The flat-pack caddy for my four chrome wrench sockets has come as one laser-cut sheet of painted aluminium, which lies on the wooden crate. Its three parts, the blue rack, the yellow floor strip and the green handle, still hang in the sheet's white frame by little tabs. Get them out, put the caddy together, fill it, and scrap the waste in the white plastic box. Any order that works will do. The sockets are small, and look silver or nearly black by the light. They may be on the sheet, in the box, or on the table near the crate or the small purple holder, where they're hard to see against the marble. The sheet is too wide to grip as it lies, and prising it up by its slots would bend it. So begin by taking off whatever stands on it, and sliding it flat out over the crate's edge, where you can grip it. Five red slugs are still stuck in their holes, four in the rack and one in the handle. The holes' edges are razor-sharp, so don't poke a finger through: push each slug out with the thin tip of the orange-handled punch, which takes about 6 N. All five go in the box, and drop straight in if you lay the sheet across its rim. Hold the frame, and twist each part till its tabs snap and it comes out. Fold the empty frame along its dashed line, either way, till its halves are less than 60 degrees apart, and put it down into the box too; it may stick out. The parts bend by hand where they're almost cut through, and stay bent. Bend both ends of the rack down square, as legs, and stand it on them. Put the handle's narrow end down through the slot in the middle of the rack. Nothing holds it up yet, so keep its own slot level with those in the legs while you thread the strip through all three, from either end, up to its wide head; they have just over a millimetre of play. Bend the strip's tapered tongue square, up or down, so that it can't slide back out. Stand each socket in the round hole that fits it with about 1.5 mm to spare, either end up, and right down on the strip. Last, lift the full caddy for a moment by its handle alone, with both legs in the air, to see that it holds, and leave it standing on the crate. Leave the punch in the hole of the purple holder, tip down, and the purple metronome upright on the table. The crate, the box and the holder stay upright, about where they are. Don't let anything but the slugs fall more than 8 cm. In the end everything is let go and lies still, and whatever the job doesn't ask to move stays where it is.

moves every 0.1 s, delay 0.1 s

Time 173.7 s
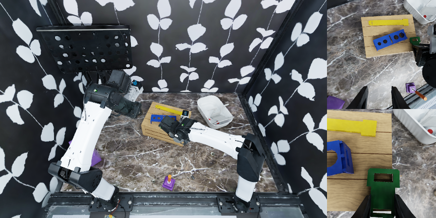C551 R528685357520579558596496471036 L473640353531586539590487458034

R493450509508493507490
R489461509512486512490
R486470510516480516490
R478463515520477523490
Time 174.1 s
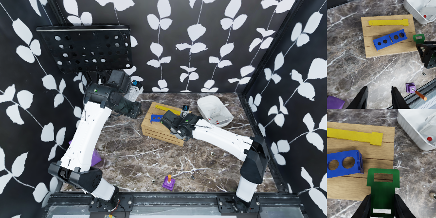C551 R527677358515579560597498477036 L473640353531586539590487458034

R469456521524475528490 L513502509
R463453524525474530490 L526504517
R460452524526473530490 L537505525
R459448523527472530490 L539505529
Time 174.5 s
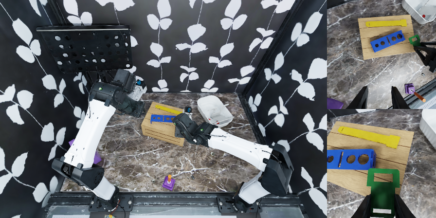C551 R525677358485572568598518503036 L479641355531587538589487456034

R460444521527472531490 L538502531503497499500
R460439519528472532490 L538501531503497498500
R461436517529471533490 L524499522503497498500
R462434515529471533490 L511498514502497499500
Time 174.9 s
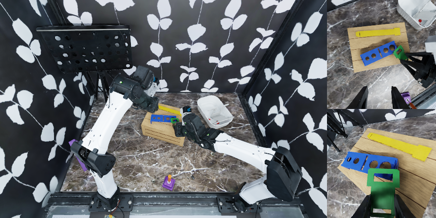C551 R518677362454558568589536530036 L492643363532587537589487456034

R464432513530471533490 L501498506502497499500
R465433511530471533490 L499495504502498499500
R466440508529470531490 L499498503
R469444505529470530490 L499497502
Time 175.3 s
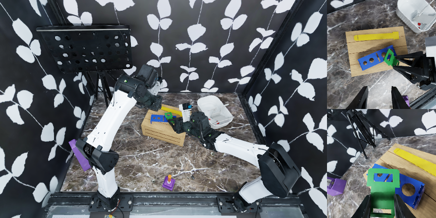C551 R510671367427533560567549555036 L494643365532587538589486457034

R471445503530470530490 L499498502
R474445500530470530490 L500498502
R476445498530470531490 L500498502
R478440498531470532490
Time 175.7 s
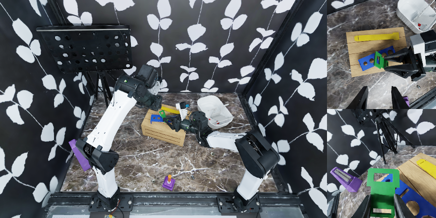C551 R502672370409509541539552575036 L494643365532587538589486457034

R486439494527478526490
R495444490522486519490
R501449488517492514490
R501455492514496511490
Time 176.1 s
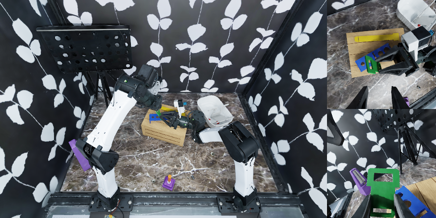C551 R497667371403487522514547587036 L494643366532586539589486457034

R502463497511498509490
R502467499510499508490
R502472499509500507490
R502481500506501505490
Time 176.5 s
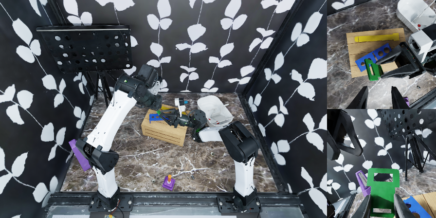C551 R497661370404480518509541591036 L494643366532586539589486457034

R502490500503501502490
R501495501
R501496501
R501497501
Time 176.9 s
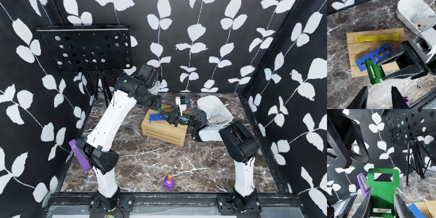C551 R497658369404477517507538592036 L494643366532586539589486457034

R501497501
R501497501
R500497501
R500497500
R500498500
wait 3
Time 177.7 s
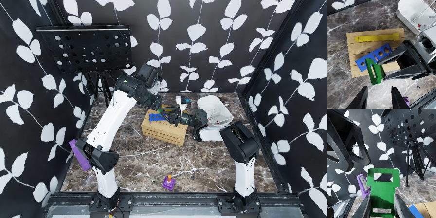C551 R498657370404477518508537592036 L494643366532586539589486457034

hold
hold
hold
L499503502496491496500
L499507504492483491500
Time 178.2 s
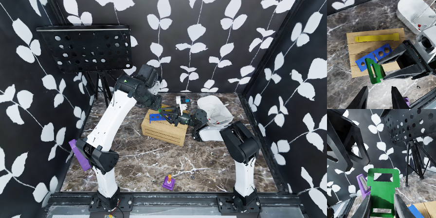C551 R498657370404477518508538592036 L494643366532586539590486458034

L499510506488476487500
L500513507485472485500
L502514507484471484500
L504517508483470483500
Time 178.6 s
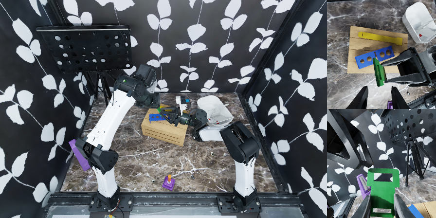C551 R498657370404477518508538592036 L492644368532586539595474481034

L508526509487479488500
L512531511490487492500
L512525509494494495493
L510513507498497496493
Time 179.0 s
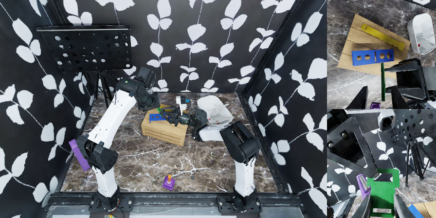C551 R498657370404477518508537592036 L493650370533588536593463504032

L508507504499499498485
L506507502498500499489
L505507500498501500478
L505507500498501500483
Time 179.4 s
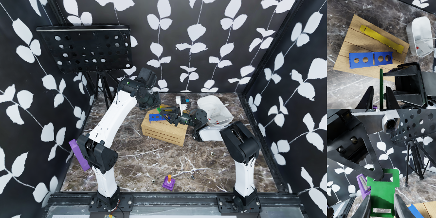C551 R498657370404477518508538592036 L494651371534586537592461506011

L504507499
L502507500
L501507500
L501507501
R500500500500500500506 L501507501
L500506500
L500505500
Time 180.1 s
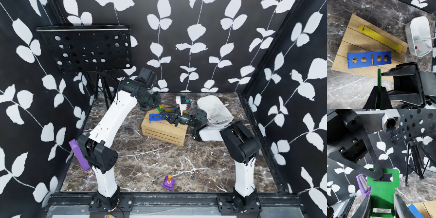C551 R498657370404477518509538592036 L495651371535586536591460506003

L499505499
L499504499
R500498500500500501514 L499504499
R500498500501500501512 L499503499
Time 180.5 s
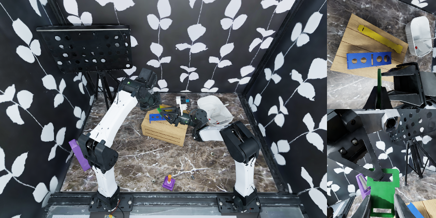C551 R498658370404478518509538592038 L495652372535586536592460506003

R500498500501500501508 L499501498
L499494498
L499489498503500499498
R500502501 L499490499503500499498
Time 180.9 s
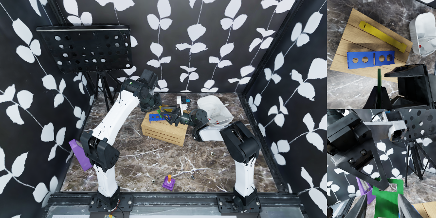C551 R498657370405476518509536593048 L495655372534588533592462508003

R500502501499500500512 L499490499503500499498
R500502501499500500512 L499490499503500499498
R499502501499500500506 L499490499503500499498
L499491499
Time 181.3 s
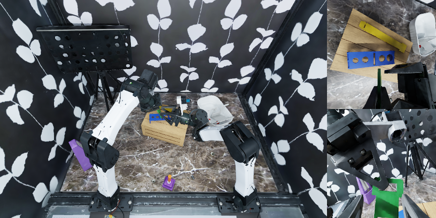C551 R498657370405476518509537593059 L495655372534588533592462508003

L500493500
L500496500
R510504499 L501498501
R521507497
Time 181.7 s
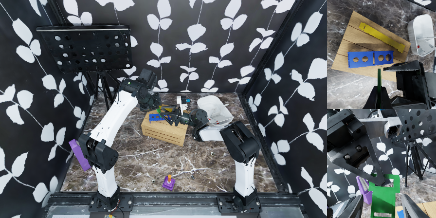C551 R498657370405476518509537593059 L495653371534587535592461507003

R529511493
R535512491
R537511494502498492500
R537511498505498485500
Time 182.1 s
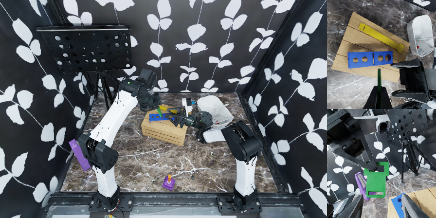C551 R505661371405477521511540591059 L495652371534587535592461507003

R533513507507499477500 L504507505507498507498
R527521513507500470500 L507513509514496515498
R521532516505499465500 L510518513519495521498
R520538518504499463500 L508518519523492524498
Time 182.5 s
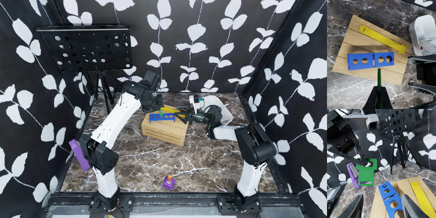C551 R518663377403495525522529593059 L497655371527587540595469503003

R522544517502500462500 L504516525526490525498
R525547514501500461500 L501515527528489525498
R526548513501501461500 L498518524523490520498
R528550514500501460500 L495523521519491515498
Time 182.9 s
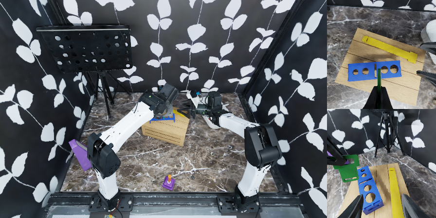C551 R524668387408525530534512593059 L502662373505581559600492501003

R522548505497500470500 L493517517513493509498
R516543496494499480500 L493509514508495505498
R510532489493498489500 L496500511506496502498
R505520491495498495500 L497500508504497502498
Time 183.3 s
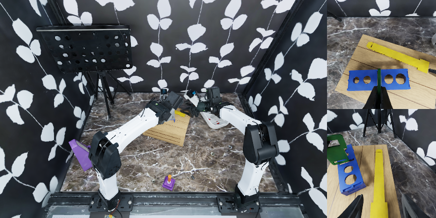C551 R529675391418546533538500593059 L502667376496575567600501505003

R503514493496498497500 L497502506503498502498
R502512494496498499500 L497503505
R501510495496498499500 L498504504
R501508496497498500500 L498506501
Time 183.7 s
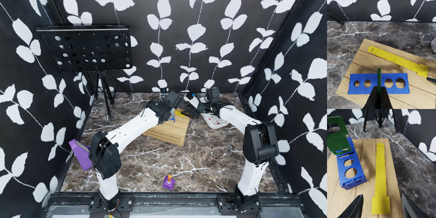C551 R530678390420550532537500593059 L502665378495572569600501507003

R500503497 L498507500
R499499498 L498507499
R498497498 L499504500
R498497499 L500503500
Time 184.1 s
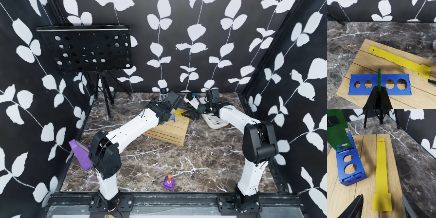C551 R531681389420552530536502593059 L501666378493571570600502507003

R498498499 L500502500
R499498500 L500502500
L500502500
L500502500
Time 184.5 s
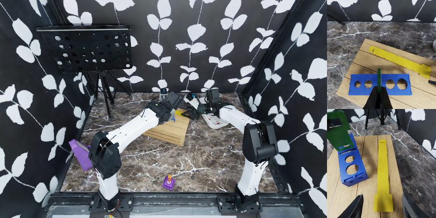C551 R531680389419552529535503594059 L501666378493571570600502507003

L500502500
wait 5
R500508501 L499500500
R501517502 L498500500501500499498
R502522501 L498500499
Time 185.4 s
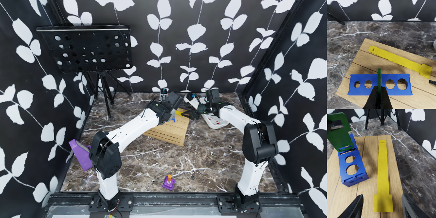C551 R530680389419551529535502594059 L501667378493572570600502507003

R503526499 L498499499
R504523498 L499494500503500498498
R504519499 L499491501504500497498
R503514499501499500496 L498493500504500497498
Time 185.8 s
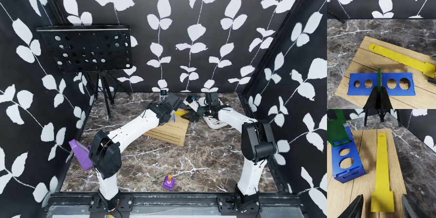C551 R531686389419552529536503593059 L501669378492572569600503507003

R502510499 L498491500504500497498
R501507499501499500495 L499491500504500497498
R501506498 L500493500503500498498
R501506498500499500483 L499494500
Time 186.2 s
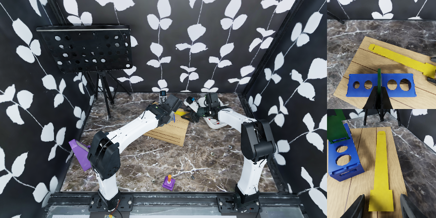C551 R531687390419551529535502594054 L501670378493571570600502507003

R501507498499499500485 L499493500
R501507498499500499476 L499493499
R502506499499500499483 L499493499
R502506499499501499489 L499493499
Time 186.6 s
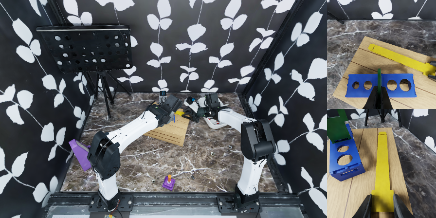C551 R531688389418550529534502594034 L501670378493571570600502507003

R502506499499501498489 L499493500
R502506499499501498489 L499494500
R502506499 L499497500
R502506499
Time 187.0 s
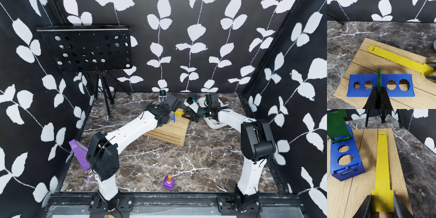C551 R531687389418549529534502594034 L501668378494570571600501507003

R501502500
R499497500
R498492500
R498486500
R499477501
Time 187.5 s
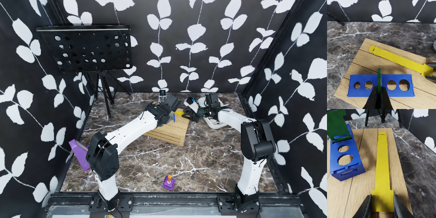C551 R531687389418550528534502594034 L501668378494570571600501507003

R499468501
R499470501
R499473501
R498475501503500502490
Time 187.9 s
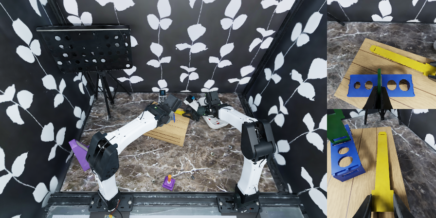C551 R532686389420553528535504594034 L501668378494570571600501507003

R497476501503500502490
R497476501503500502490
R497476501503500502490
R498477501504500502490
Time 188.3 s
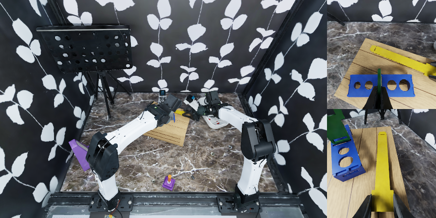C551 R532685389420554527535505593034 L500668378494570571600501507003

R497478502505500503490
R497480502505499503490
R497484503504499503490
R497490502503499502490
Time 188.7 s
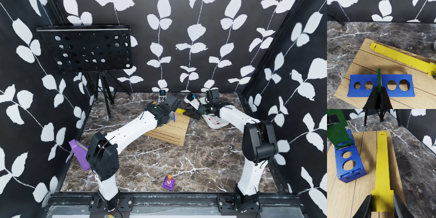C551 R532682389421554528536504593034 L500668378494570571600501507003

R498496501
R498498500
R498499500
R498499500
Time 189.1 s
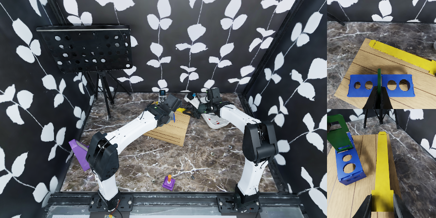C551 R532680390420552530536502593033 L500668378494570571600501507003

hold
hold
hold
hold
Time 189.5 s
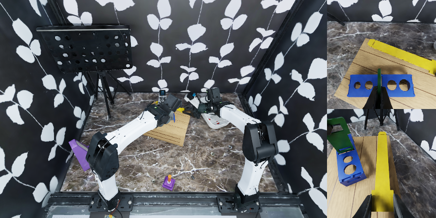C551 R531679390419551529535502594033 L500668378494570571600501507003

hold
R500502499
R500502499
R500502499
hold
R500502499
R519502505500495500490 L502500498
R538503510500490501490 L503500497
R554504513500486501490 L503501497
R564514512497484500490 L503503497
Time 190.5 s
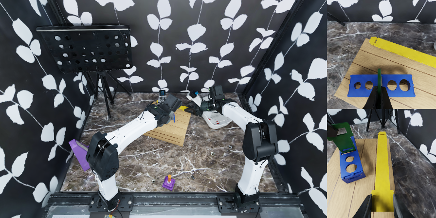C551 R534677391418550527531500595033 L500668378494570571600501508003

R561523497494481500490 L502504498
R556524485492478500490 L502504498
R549524469491478502490 L502503498
R545522459490478504490 L502504497
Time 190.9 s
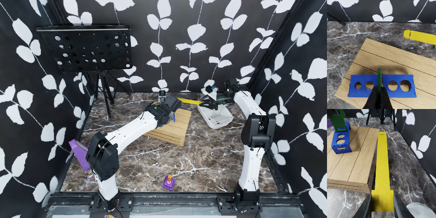C551 R558676402416550520518492598033 L500669378493569572600501508003

R525522443489480506490 L501504497
R508521437489483507490 L501504497
R491518446489485507490 L501505497
R483509463493487506490 L500505497
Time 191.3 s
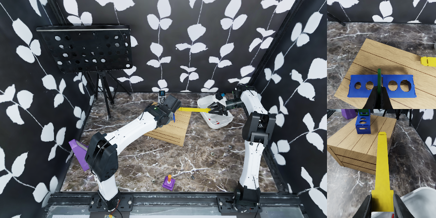C551 R569684391413549503502497600033 L500669378494569572600501508003

R486497479497491504490 L500505497
R491497484495495504490 L499505497
R496497487493498503490 L500506497
R498498488492499503490 L501506497
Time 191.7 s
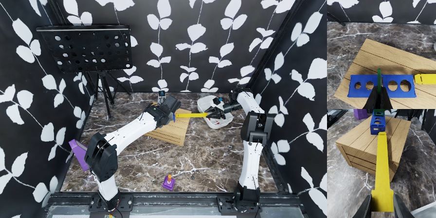C551 R565685386412548496493495600033 L500669378494568573600500508003

R499498488492500503490 L502507497
R500498488492500503490 L502507497
R499498489492500503490 L502508498
R499499490492500502490 L502507498
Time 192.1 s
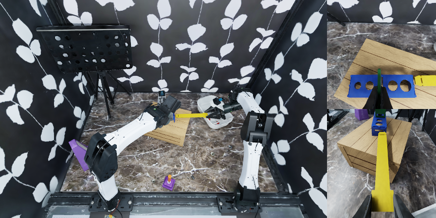C551 R564685386412547495492495600033 L500669378494568573600500508003

R499500491492500502490 L502507497
R500500491492500501490 L502508497
R500501491492500501490 L502508498
R500501491492500501490 L502507498
